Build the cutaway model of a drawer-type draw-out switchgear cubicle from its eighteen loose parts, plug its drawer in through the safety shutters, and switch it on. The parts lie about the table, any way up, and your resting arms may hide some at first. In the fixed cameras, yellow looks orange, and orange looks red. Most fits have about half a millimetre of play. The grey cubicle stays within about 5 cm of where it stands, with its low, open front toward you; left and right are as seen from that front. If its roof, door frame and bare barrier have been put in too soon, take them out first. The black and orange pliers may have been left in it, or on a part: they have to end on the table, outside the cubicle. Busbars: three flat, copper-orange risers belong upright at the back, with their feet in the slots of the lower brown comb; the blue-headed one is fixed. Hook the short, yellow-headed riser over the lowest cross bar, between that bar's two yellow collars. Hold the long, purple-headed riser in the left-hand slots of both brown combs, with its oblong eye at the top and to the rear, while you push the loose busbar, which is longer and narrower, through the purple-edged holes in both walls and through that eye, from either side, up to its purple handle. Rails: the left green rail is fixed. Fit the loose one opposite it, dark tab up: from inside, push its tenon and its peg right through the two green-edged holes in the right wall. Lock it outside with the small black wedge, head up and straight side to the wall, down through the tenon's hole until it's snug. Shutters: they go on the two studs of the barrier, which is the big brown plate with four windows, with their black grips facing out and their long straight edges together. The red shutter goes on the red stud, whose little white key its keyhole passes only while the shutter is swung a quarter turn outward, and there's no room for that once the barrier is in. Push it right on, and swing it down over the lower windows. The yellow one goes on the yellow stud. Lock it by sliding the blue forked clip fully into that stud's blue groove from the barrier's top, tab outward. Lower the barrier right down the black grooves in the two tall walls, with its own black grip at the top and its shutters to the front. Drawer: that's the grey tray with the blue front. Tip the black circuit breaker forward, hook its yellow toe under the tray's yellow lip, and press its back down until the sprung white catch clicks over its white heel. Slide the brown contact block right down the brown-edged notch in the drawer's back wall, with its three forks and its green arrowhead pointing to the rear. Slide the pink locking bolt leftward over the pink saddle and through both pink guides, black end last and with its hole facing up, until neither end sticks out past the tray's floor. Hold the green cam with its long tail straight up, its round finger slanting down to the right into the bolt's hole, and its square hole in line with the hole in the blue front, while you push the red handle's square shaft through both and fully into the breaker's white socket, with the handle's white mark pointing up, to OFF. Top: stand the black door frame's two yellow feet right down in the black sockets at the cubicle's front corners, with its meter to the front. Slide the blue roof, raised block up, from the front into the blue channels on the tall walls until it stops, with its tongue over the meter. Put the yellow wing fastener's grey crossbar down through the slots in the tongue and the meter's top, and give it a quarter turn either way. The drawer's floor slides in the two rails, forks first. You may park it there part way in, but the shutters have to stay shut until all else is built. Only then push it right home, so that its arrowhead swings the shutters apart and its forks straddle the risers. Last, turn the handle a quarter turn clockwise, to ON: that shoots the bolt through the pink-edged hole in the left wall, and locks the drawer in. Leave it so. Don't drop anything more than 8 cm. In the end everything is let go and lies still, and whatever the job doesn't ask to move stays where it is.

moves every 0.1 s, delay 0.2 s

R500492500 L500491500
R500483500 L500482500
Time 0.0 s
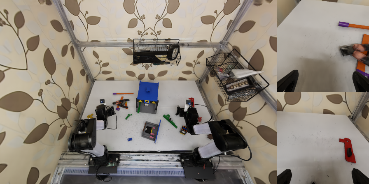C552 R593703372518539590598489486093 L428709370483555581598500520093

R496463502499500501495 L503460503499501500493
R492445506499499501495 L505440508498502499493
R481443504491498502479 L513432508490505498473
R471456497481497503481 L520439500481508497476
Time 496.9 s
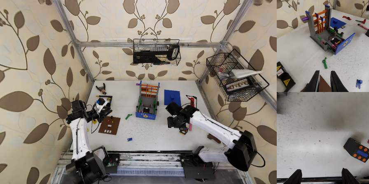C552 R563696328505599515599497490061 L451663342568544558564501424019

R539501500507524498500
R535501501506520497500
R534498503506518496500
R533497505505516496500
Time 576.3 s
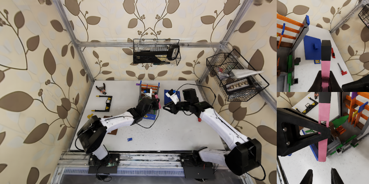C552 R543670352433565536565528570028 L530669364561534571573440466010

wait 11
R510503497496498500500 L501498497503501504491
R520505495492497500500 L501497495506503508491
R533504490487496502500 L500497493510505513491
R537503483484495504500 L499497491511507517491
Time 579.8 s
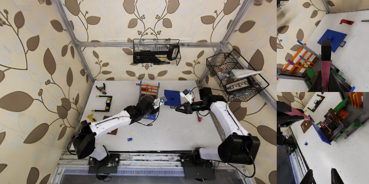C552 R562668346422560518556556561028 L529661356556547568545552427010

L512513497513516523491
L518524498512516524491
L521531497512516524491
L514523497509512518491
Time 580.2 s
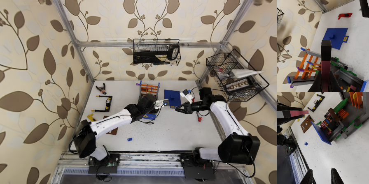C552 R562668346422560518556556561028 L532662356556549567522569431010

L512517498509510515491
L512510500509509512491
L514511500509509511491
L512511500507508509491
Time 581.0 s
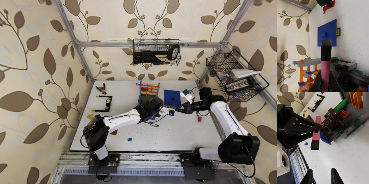C552 R562668346422560518556556561028 L540673355554555564490579440010

L509507499504505505491
L508507499504505505491
L507504499503504503491
L506501499502503502491
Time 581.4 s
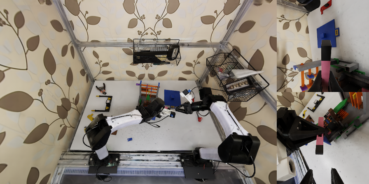C552 R562668346422559518556556561028 L542675355553556564484581443010

L505500499
L504500499
L503502498
L503503498
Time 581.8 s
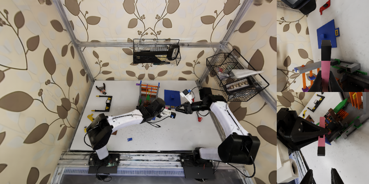C552 R562668346422559518556556561028 L543675355554555564482581445010

L502502498
L502501499
hold
hold
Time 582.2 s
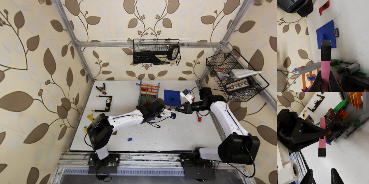C552 R562668346422559518556556561028 L543676354554556563481581445010

R500498503497498497500 L500501503500499499491
R501497505495496494500 L499502506
R502494508494494491500 L499502506
R501493506493492489500 L498502505
R501495499495493491500 L499501502
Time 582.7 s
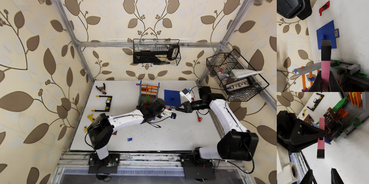C552 R562667349423562514557557559028 L544676355554555563481581445010

R501498496493492491500 L499500502
R502499494492492490500 L498501502
R499500496493492491500 L498501502
R497503495494493492500 L498501502
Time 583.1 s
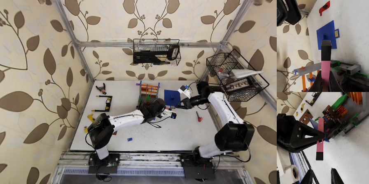C552 R562666351427568505557557560028 L544676355554555563481582445010

R495506492495494494500 L498501502
R497503494497496495500 L498501501
R499501496498497496500
R500499497499498497500
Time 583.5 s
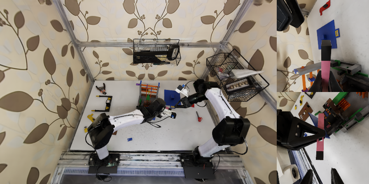C552 R561668351430571499556557560028 L544676356554555564482582445010

R500498498500498497500
R500498498500498497500
R500498498500498497500
R500499498
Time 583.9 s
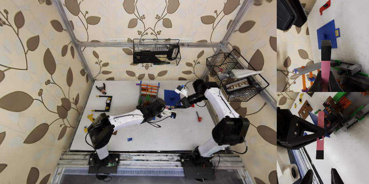C552 R561668351431572498557556560028 L544676356554555564482582445010

R500500498
hold
hold
hold
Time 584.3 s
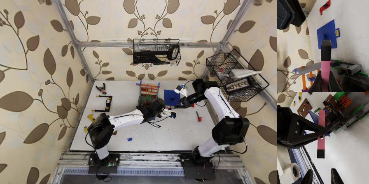C552 R561667350432573497557555561028 L544676356554555564482582445010

hold
R495503500
R491507500500501501500
R488510500
R488512500
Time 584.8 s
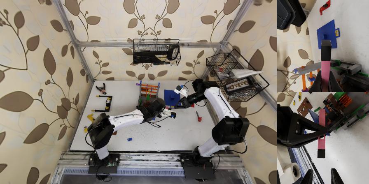C552 R560668350432573496556555562028 L544676356554555564482582445010

R490509500501503501500
R492506501502503501500
R493503500502503501500
R494501500502503501500
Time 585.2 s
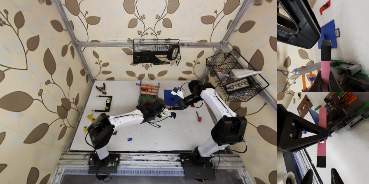C552 R556672350432573494556556561028 L544676356554555564482582445010

R495501500502503501500
R496501499502503501500
R496501499502502501500
R496500499502502501500
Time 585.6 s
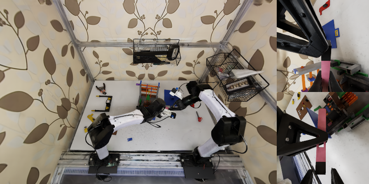C552 R554674350432573495556556561028 L544676355554555564481581445010

R498498499502502501500
R499498498
R500497498501502501472
R500497497501502501472
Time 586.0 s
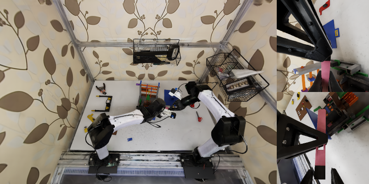C552 R553675350432573495556556561028 L544676355554555564481581445010

R502498499502502500485
R502498499502502500485
R502498500502501500485
R501498501
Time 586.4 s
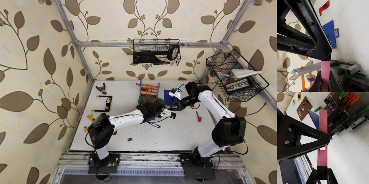C552 R553674349432573496557557560015 L544676355555555563481581445010

R501498501
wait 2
L499500501499498500514
L499500500499498500514
L499500501500498500512
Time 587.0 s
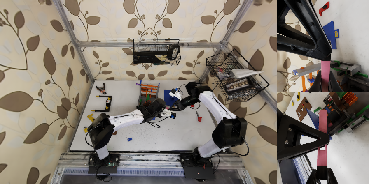C552 R553674349432573497557556560015 L544676355555555563481581445011

hold
hold
hold
hold
